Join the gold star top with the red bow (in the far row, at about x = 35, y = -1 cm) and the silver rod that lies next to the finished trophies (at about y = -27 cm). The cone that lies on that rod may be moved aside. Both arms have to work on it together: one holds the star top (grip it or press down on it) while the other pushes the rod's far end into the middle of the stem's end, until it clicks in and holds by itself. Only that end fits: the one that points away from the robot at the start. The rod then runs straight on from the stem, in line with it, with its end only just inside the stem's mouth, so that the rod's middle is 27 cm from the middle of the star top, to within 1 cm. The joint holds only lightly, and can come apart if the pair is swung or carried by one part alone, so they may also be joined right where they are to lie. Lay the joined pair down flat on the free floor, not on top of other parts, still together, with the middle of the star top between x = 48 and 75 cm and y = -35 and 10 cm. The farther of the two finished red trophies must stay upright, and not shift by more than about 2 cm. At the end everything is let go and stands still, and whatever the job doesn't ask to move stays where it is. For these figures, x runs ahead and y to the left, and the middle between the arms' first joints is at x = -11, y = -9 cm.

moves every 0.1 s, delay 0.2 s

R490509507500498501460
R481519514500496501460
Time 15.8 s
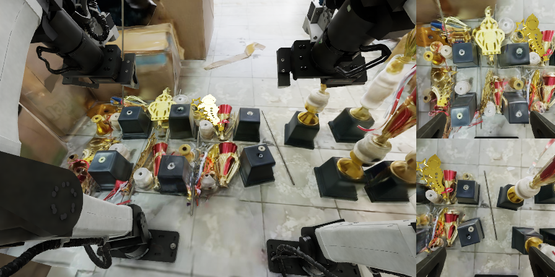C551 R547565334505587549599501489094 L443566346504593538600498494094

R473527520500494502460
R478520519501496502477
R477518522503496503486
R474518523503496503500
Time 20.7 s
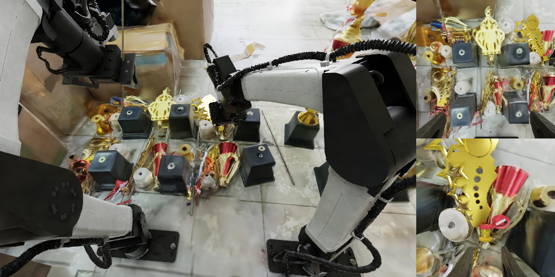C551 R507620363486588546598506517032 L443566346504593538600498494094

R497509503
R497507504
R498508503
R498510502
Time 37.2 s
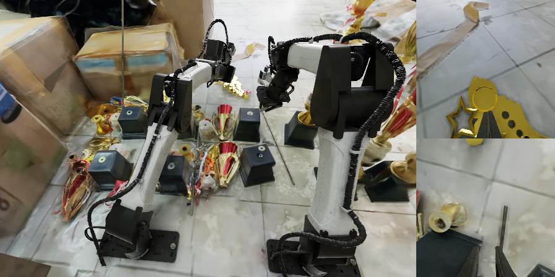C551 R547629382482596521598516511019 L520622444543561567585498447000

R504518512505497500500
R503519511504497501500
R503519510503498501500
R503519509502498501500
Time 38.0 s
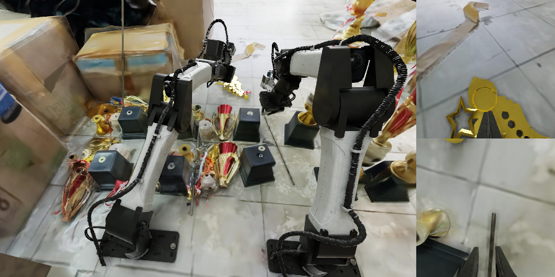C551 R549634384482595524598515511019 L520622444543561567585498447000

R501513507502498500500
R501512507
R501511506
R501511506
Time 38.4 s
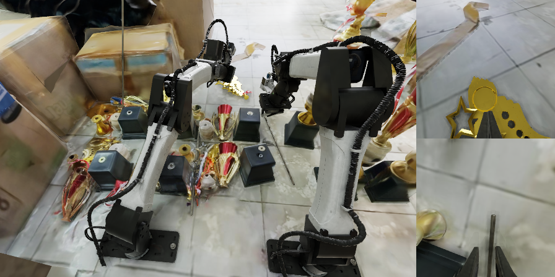C551 R549636384482595525598515512019 L520622444543561567585498447000

R501511506
R501511506
R501511506
R501511506
R501511506
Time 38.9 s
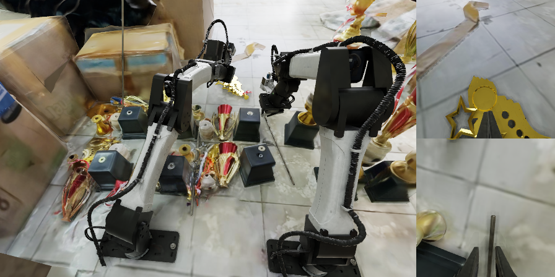C551 R549636384482595525598515512019 L520622444543561567585498447000

R501511506
R501509505
R501505504
R500503502
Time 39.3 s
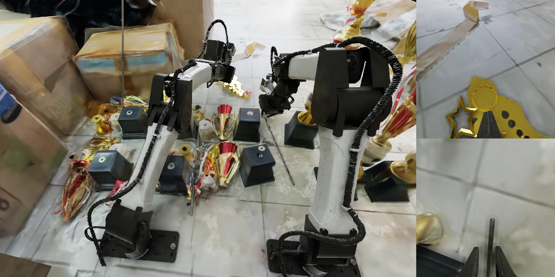C551 R549637384482595525598515512019 L520622444543561567585498447000

R500503501
R500504501
R500504500
R500504500
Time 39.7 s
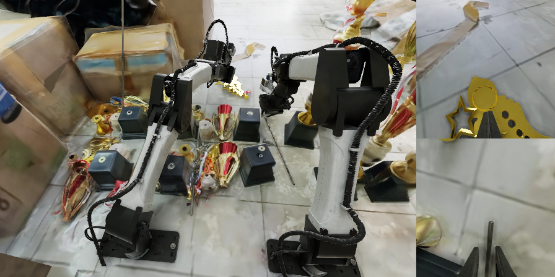C551 R549638385482595526598515513019 L520622444543561567585498447000

R500504500
R500504500
R500503500
R500503500
R500504500
R500504500499499501481
R500504500499499501481
R499503499499499501494
R499503499499499500495
R499503499499499500495
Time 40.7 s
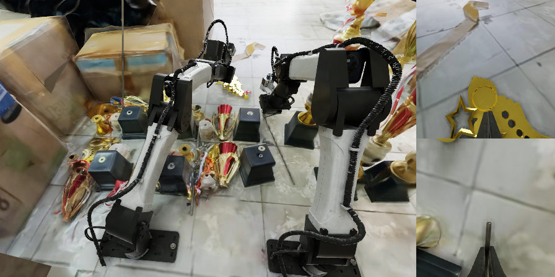C551 R550638385481595526598516513005 L520622444543561567585498447000

R500503499499499500495
R496488500 L499511501
R492474500499498500495 L499522501
R490467501 L499527501
R483462509499495499495 L500523501
R475463514498493498496 L501520502
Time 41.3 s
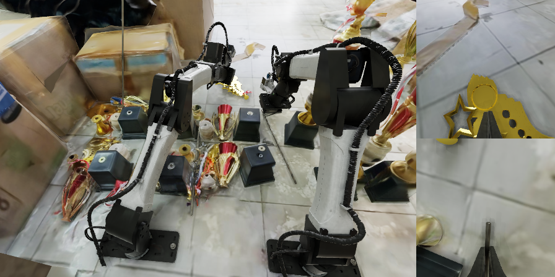C551 R550636386481595526598516513005 L520625444543561567585498447000

R473470512497493498496 L501519501
R475492508495494498496 L500522500
R482509501493495498496 L500525499
R488516503493497497496 L500525499
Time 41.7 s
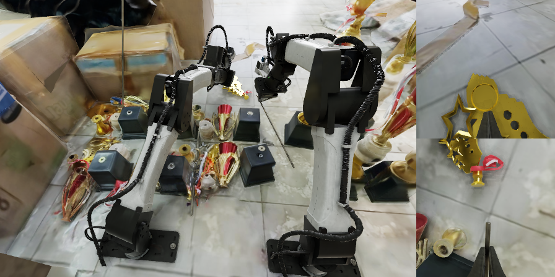C551 R543624395480593529597515520005 L520626444544559568585499447000

R489513505495497497496 L500524499
R490503504497498498496 L500525499
R492499502499498498496 L500527499
R495499499 L500528499497500501500
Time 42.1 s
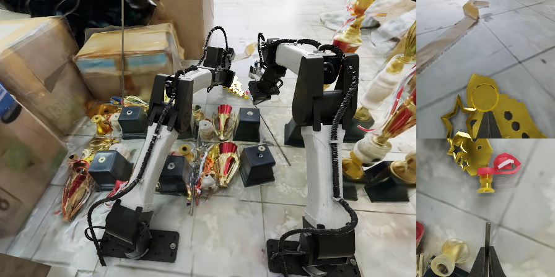C551 R540631397480595524597516521005 L520626444544558568585499447000

R496502499 L500529498497500501500
R496505499 L499531498497500501500
R495508499 L499533498496500501500
R495509500 L499532498496500501500
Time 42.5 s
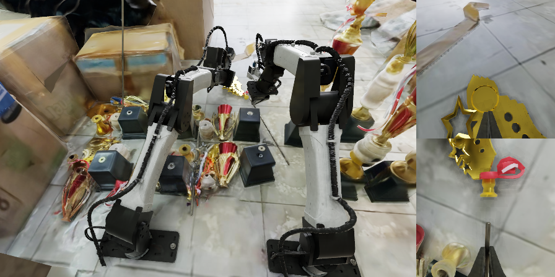C551 R540632397480595523596516521005 L520627445544557569585499447000

R495508500 L500530498496500501500
R495505500 L500531498496501501500
R495503499 L500531498496501501500
R495502499 L500531498496500501500
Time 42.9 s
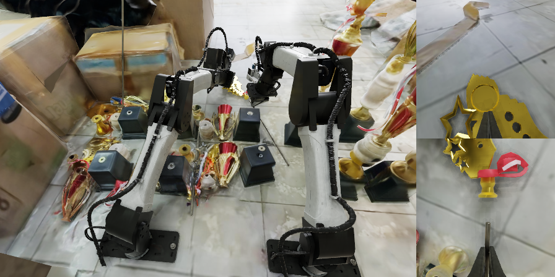C551 R539634397480595523596516521005 L520627445544557569584499447000

R495503499 L500530498496500501500
R496502498 L500529498496500501500
R496502498 L499530498496500502500
R496502498 L499530498496500502500
R496502498 L499530498496500502500
R496502498 L499530498496500501500
R496502499 L499530498496500501500
R498502499 L499527498496500501500
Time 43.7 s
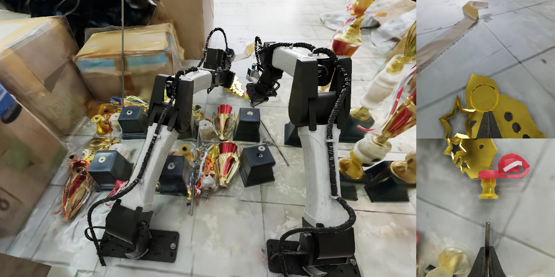C551 R539634397480595523596515522005 L520628445544557569584499446000

L500520498
L500516499
L500515499
L500515499
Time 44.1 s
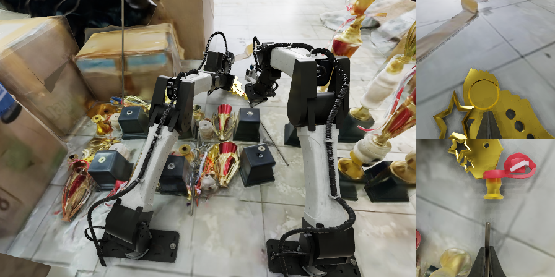C551 R538634397480595523596515522005 L520631444544559568584499446000

L500515499
L500516499
L500515499
L500513499
L500511499
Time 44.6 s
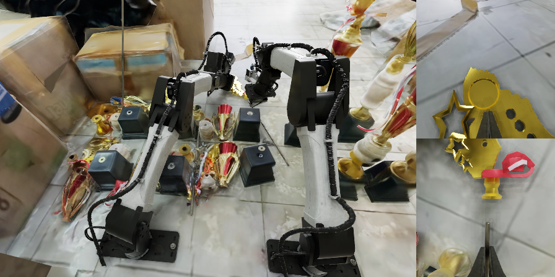C551 R539635397481596522597514522005 L520632444544559568584499446000

L500511499
L500511499
L500511499
L500511499
L500511499
L500511499
L500511499
L500511499
L499511499
R501500503 L499513499
R502502505500499500496 L500515498
R502501507 L500516498
R502497507 L500516498
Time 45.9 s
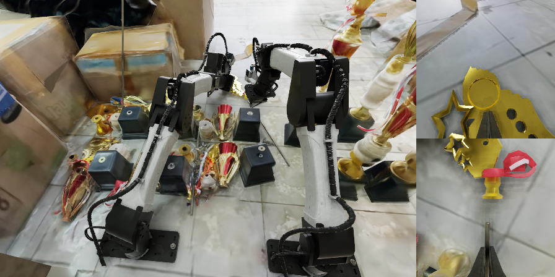C551 R538636397481596522597514522005 L520632444544559568584499446000

R502492505 L499516497497500501500
R502493502 L499516497497500501500
R502493501 L499516497496500501500
R502493501 L499516497497500501500
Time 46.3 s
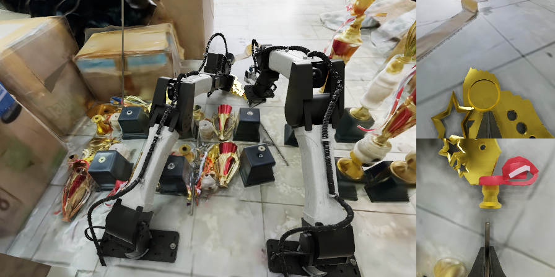C551 R538637399481596522596514523005 L520632445544558568584499446000

R502493501 L499516497497500501500
R502493501 L499516497496500501500
R502493501 L499516497496500501500
R502494501 L499516497496500501500
R502496500 L499516497496500501500
R502497500 L499516497496500501500
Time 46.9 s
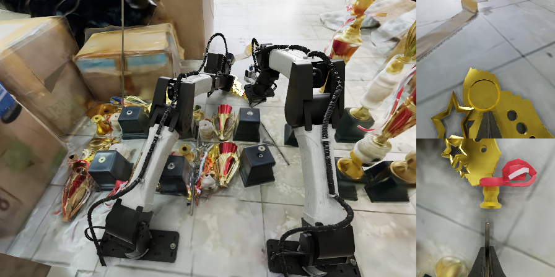C551 R538636399481595523596514523005 L520632445544558568584499446000

R502497500 L499516496496500501500
R502497501 L499515496496500501500
R502498501 L499515495496500502500
R502497501 L498515495496500502500
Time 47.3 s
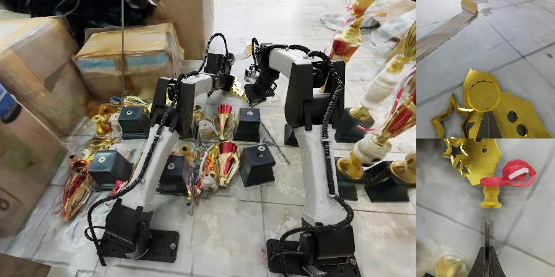C551 R538636399481596522596514523005 L520632445545557569584499446000

R502498501 L498515495496500502500
R502498500 L498515496496500502500
R502498500 L498515496496500502500
R502498500 L498515495496500502500
R502498500 L498515495496500502500
R502498500 L498515495496500502500
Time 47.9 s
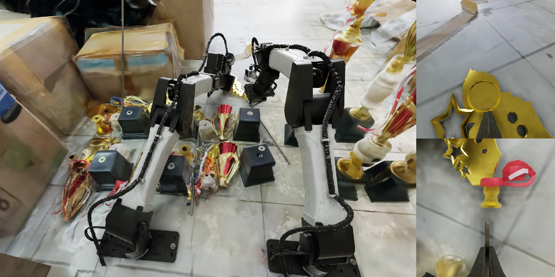C551 R538636399481596523596514523005 L521632445545557569584499446000

L498515495496500502500
L498515495496500502500
L498515495496500502500
L498515495496500501500
L498515495496500501500
R501498501 L498515495496500501500
R503497501 L498515495496500502500
R502498501 L498515495496500502500
R502498501 L499514495496500502500
R502498501 L498514495496500501500
R502498501 L498514495496500501500
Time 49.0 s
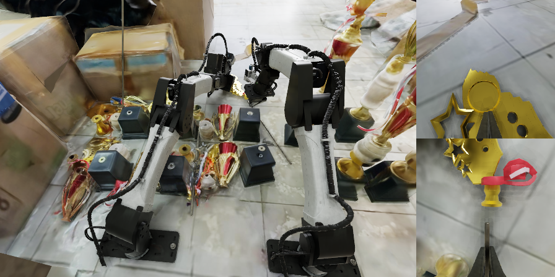C551 R538636399481596522596514524005 L521632445545557569584499446000

R502498501 L498514495496500501500
R502498501 L499514495496500502500
R501498501 L499515495496500502500
R501498501 L498514495496500502500
R500498501 L497514496496500501500
R500498501 L497514496496500501500
R500498501 L498514495496500501500
R500498501 L499514495496500501500
R501498501 L499514495496500502500
L499514495496500502500
L498514495496500502500
L497514496496500501500
L497514496496500501500
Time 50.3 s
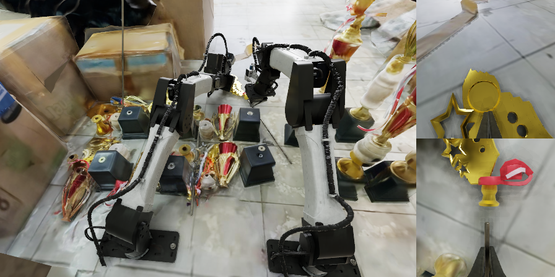C551 R539636399481596522596514524005 L521632445545557569584499446000

L498514495496500501500
R498499503 L500515496497500501500
R498499506 L500516498
R497501509 L500516498
R497508508 L499516497497500501500
R496510509 L498516496496500502500
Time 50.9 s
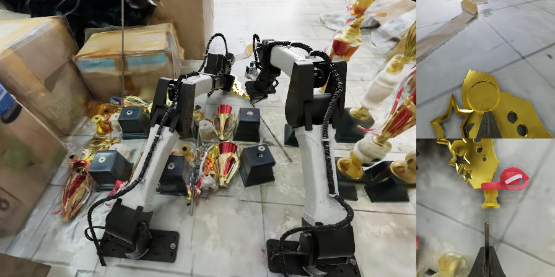C551 R539633401481595523596514524005 L521632446545556569584499446000

R495508509 L498516496496500502500
R495505507 L498516495496500502500
R495504508 L498516495496500502500
R494503510 L498516495495500502500
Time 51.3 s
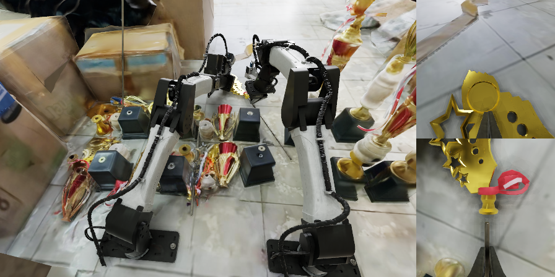C551 R539635402481596521596514523005 L521632446545556570584499446000

R494503511 L498516495495500502500
R495503510 L498516495495500502500
R495502506 L498516495495500502500
R495503506 L498516495495500502500
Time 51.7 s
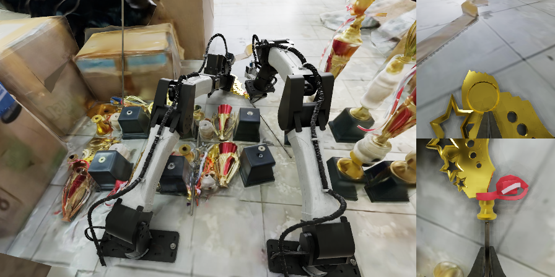C551 R539635404481596520596514523005 L521632446545555570584499446000

R495503506 L498516495495500502500
R495503506 L498516495495500502500
R495503506 L498516495495500502500
R495503506 L498516495495500502500
R495503506 L498516495495500502500
R495503506 L498514495496500502500
R495503506 L498514495496500502500
R495503506 L498514495496500502500
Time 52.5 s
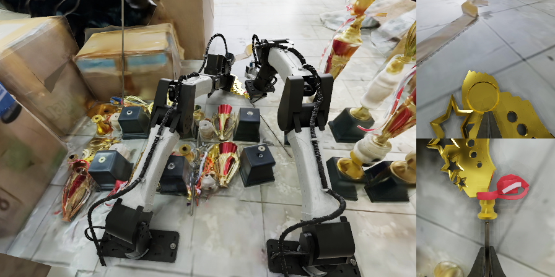C551 R539635404481596520596514523005 L521632446545555570584499446000

R495503506 L498514495496500502500
R495503506 L498514495496500502500
R495503506 L498514495496500502500
R495503506 L498514495496500502500
R495503506 L498514496496500501500
R495503506 L497514496496500501500
R495503506 L498513496496500501500
R495503506 L499513495496500501500
R495502508 L499515497497500501500
R495502511 L499517499
R495502513 L499516499
R494502512504500500496 L499516497497500501500
R495502508503500500496 L498516495496500501500
R494502508503500500496 L497517495496500502500
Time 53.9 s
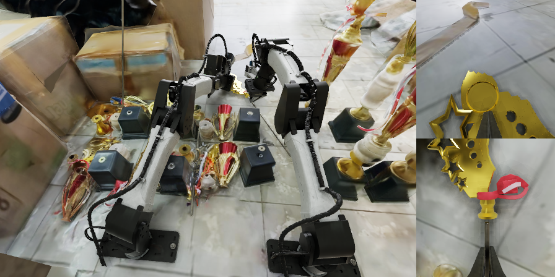C551 R539635405481596521596514523005 L521632447546554571584500446000

R494502508504500500496 L498517495496500502500
R494502508503500500496 L498517495496500502500
R495502508503500500496 L498517495496500502500
R494502508504500500496 L497517495496500502500
R495502508503499500496 L498517495496500502500
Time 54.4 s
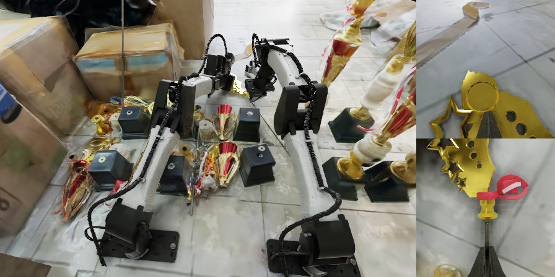C551 R539635405481596521596514523005 L521632447546554571584500446000

R495502508504499500496 L498517495496500502500
R495502508503499500496 L498517495496500502500
R495502508503500501496 L497517495496500502500
R495502508503500501496 L498517495496500502500
R495502508503500500496 L498517495496500502500
R494502508503500500496 L498516495496500502500
R495501507504499500496 L498517493496500502500
R495501505503499500496 L499517491496500502500
R495502508505499501496 L499518489496500502500
R495502510506500501496 L498518487494500502500
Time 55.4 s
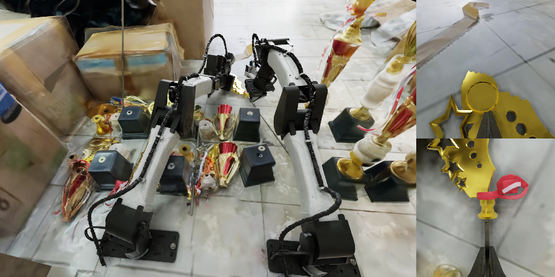C551 R539635405481596521596514523005 L521632447546553571584500446000

R495503512507500502496 L498518487493500503500
R495502514508500502496 L498518487492500503500
R494500514508499502496 L498518487491500503500
R493500514507499502496 L498518487491500503500
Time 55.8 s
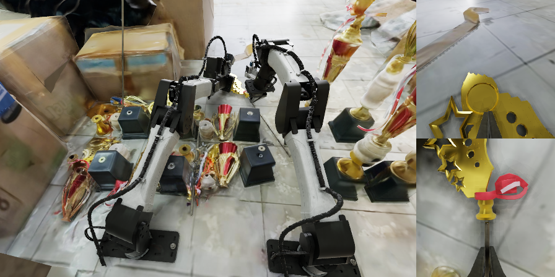C551 R540636405481596521596514523005 L521632447547550573584500446000

R494500514506499502496 L498518487491500503500
R494500514506499502496 L498518487491500503500
R493499514506499501496 L498518487491500503500
R494501512506499501496 L498518487491500504500
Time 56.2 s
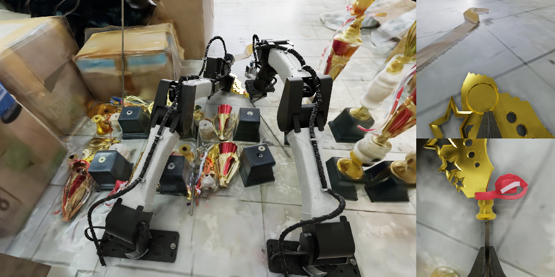C551 R539635406481596522596514523005 L521632447547550573584501446000

R495501511506500501496 L498518487491500503500
R495501510505500501496 L498518487491500504500
R495501510505500501496 L498518487491500504500
R495500509504500500496 L498518487490500504500
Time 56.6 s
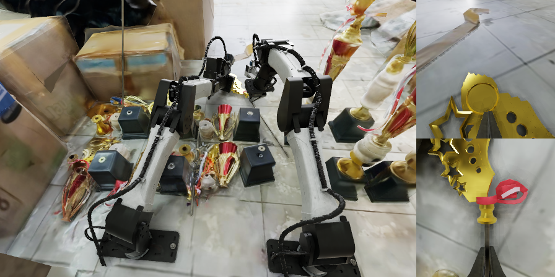C551 R539636406480595523596514523005 L521632447547550573584501446000

R495500510504500500496 L498518487490500504500
R495500510504500500496 L498518487490500504500
R495500510505499500496 L498518487490500504500
R496500510505499500496 L498518487490500504500
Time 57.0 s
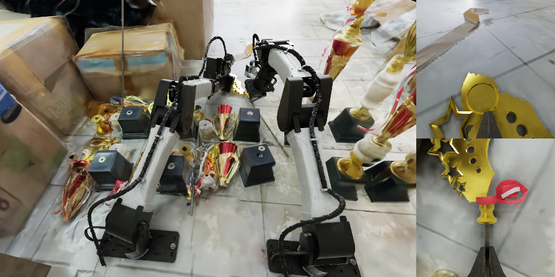C551 R539636406480595523596514523005 L521632447547550573584501446000

R496501510505500500496 L498518487490500504500
R495501509505500501496 L498518487490500504500
R495501509505500501496 L498518487490500504500
R500500500500500500496 L500500500500500500500
hold
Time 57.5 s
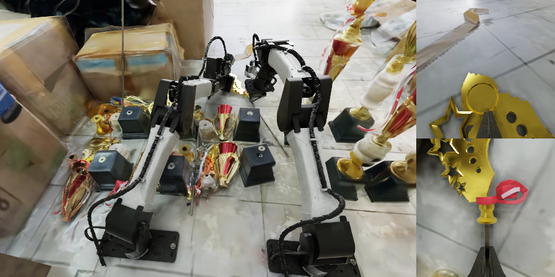C551 R539636406480595523596514523005 L521632447547550573584501446000

hold
hold
hold
R499500500500500500526
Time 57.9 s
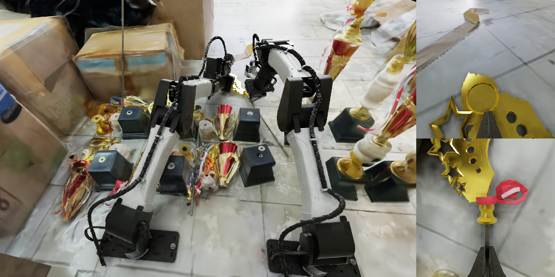C551 R539636406480595523596515523005 L521632447547550573584501446000

R500500500500500500526
R500501500500500500519
R500503499
R500503498
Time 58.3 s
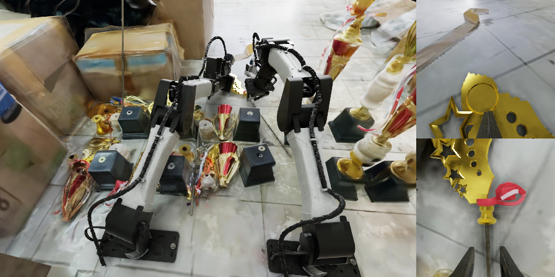C551 R539635407480595524596514523029 L521632447547550573584501446000

R500503498
R500483500503500500500 L501445502508500497500
R500462501508500500500 L502389505516500494500
R500442502512500501500 L501369503519500493500
R500422505516500501500 L502351504523500492500
R502410504519500501500 L502333505529500489500
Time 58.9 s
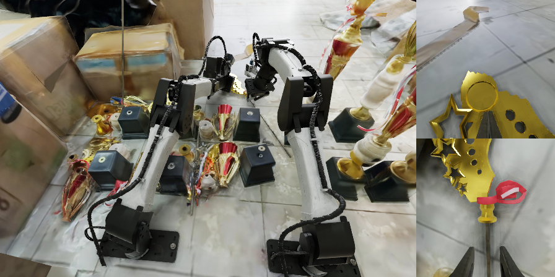C551 R539633405480595523596514523029 L520631446546554571584500446000

R505413495518500501500 L502318505534500488500
R512424476512500501500 L501311502536500487500
R517435463508499500500 L499311497537500487500
R515456474506500500500 L499335497533500488500
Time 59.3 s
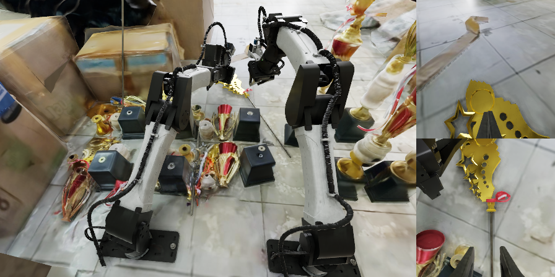C551 R539612405479591536596512525029 L520617446547550573584500446000

R511474488506500500500 L499359497530500489500
R504490498504499500500 L499380497527500490500
L500388498525500491500
R499496500 L499388498525500491500
